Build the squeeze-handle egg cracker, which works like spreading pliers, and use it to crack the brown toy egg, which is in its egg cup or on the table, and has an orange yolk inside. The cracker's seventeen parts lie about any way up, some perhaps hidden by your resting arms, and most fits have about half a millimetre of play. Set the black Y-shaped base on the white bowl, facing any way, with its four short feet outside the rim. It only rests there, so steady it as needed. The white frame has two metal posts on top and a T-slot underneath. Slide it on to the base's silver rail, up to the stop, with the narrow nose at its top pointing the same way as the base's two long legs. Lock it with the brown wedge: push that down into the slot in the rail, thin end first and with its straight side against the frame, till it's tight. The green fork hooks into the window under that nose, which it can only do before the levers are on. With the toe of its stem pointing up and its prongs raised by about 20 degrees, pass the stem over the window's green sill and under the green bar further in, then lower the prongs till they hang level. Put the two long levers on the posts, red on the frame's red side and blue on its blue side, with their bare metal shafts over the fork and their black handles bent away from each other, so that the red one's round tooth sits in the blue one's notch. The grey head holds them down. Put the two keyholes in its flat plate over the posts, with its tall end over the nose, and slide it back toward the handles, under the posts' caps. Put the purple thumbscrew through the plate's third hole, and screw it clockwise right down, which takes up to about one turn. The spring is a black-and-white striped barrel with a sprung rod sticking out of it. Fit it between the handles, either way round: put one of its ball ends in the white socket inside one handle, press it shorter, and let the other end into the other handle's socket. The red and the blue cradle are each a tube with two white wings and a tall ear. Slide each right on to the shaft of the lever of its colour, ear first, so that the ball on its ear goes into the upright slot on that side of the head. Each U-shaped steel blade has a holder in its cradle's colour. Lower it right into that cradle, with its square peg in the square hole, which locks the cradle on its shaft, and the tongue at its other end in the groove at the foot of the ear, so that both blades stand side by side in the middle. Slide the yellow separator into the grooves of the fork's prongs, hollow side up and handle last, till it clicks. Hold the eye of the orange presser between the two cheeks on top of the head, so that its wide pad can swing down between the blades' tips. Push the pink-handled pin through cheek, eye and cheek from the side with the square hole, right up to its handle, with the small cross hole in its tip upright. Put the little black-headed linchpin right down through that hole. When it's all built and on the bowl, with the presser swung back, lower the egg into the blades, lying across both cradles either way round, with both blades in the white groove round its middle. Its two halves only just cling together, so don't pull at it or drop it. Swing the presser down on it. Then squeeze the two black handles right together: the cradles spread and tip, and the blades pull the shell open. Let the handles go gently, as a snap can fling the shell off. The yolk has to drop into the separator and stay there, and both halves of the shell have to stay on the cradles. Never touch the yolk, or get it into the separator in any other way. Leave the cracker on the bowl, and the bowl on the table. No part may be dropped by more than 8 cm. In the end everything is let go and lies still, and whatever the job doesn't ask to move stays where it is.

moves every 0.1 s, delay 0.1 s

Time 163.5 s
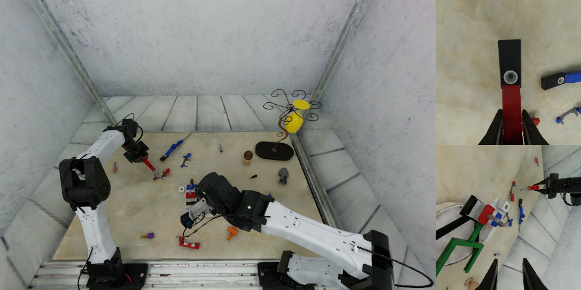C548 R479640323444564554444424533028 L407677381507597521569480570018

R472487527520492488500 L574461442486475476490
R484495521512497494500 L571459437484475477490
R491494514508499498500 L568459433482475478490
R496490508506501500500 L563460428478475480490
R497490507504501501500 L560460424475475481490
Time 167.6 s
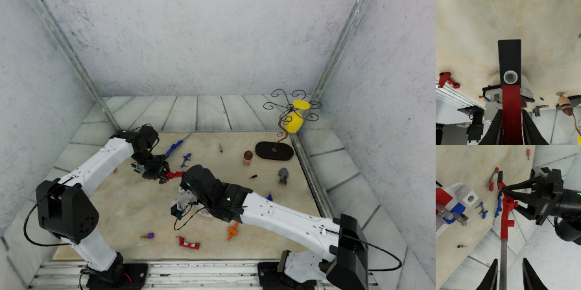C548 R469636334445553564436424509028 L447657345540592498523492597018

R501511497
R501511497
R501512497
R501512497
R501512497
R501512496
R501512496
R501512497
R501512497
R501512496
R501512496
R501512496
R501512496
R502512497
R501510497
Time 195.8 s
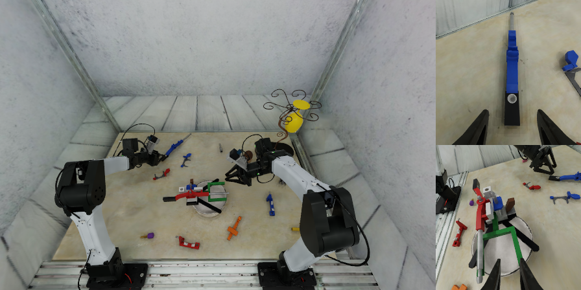C548 R506653345411545501511518598021 L418686400546560565583497444050

R500498500 L506483510509504500500
R500498500 L506483509509504499500
R500498500 L507483509509504499500
R500498500 L507484509509504499500
R500498500 L508484509508504499500
R500498500 L507484509508504499500
R500498500 L507484509508504499500
R500498500 L507484509508504499500
R500498500 L508485508508504499500
L508485508508504499500
L506487507507503500500
L505488507507503500500
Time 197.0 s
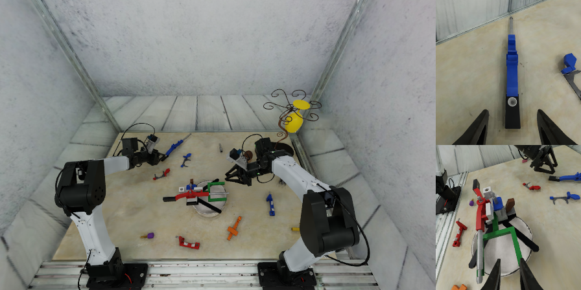C548 R506653345411545501511518598021 L418685400547559566582498443050

L504488507506502500500
L504488506506502500500
L504489506506502500500
L504489506506502500500
L506493509506502500500
L508497511506502500500
L509500512506503500500
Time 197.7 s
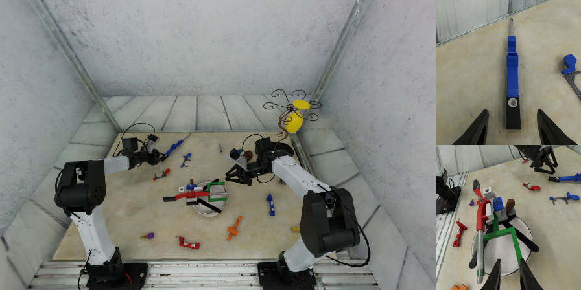C548 R506652345411545501511518598021 L418685401547558566582499443050

L509500510505503500500
L509500509505502500500
L509498510505502500500
L510498511506502500500
L509500511505502500500
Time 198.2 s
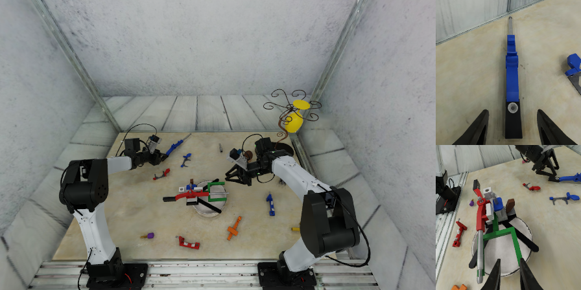C548 R506652345411545501511518598021 L420687403548558566581499442050

L508500510505501500500
L506497509505501500500
L505495508505501500500
L505493508505501500500
L505493507505501500500
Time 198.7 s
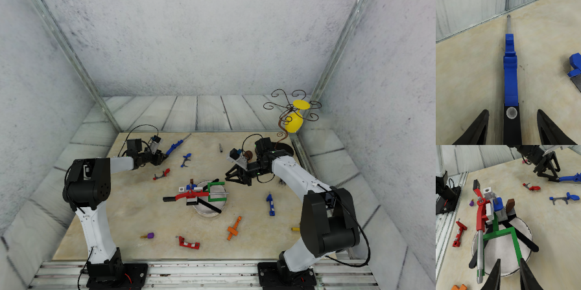C548 R506652345411545501511518598021 L421689403548558566581499441050

L505494507504501500500
L505495506504501499500
L505495506504501499500
L505496505504501500500
L505495505504501500500
L505495505504501500500
L505495505504501500500
L505495505504501500500
L505495505504501499500
L504496505503501499500
L502498503
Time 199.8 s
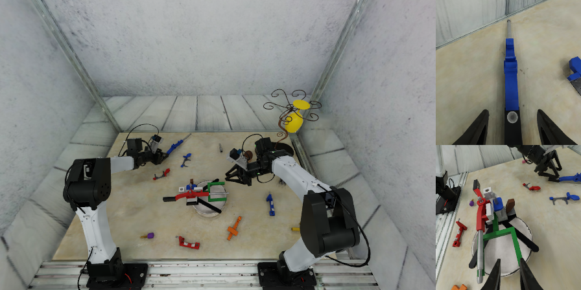C548 R506652345411545501511518598021 L422688405549556567581501441050

L502499502
L502498502
L502498502
L502498502
L502498502
L502498502
L502498502
L502498502
L502498502
L501498501
L501498501
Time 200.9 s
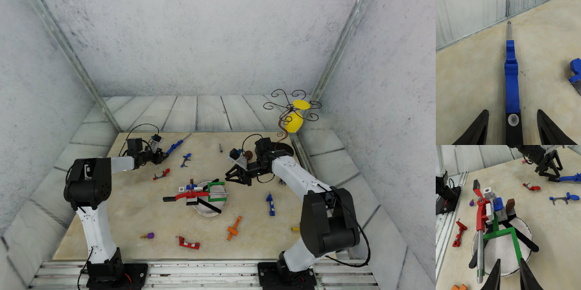C548 R506652345411545501511518598021 L422688405549555567581501441050

L506504507
L509509512
L509509511
L509510509
L506507509
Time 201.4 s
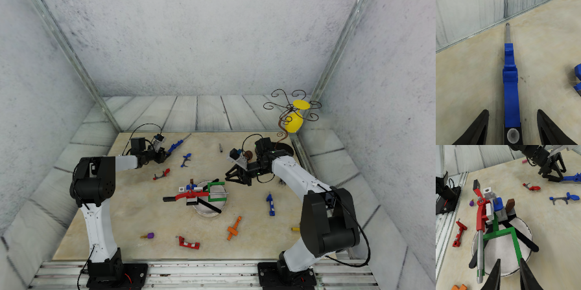C548 R506652345411545501511518598021 L425691408550555567580501440050

L504505511
L503505510
L501505506
L500505506
L500505506
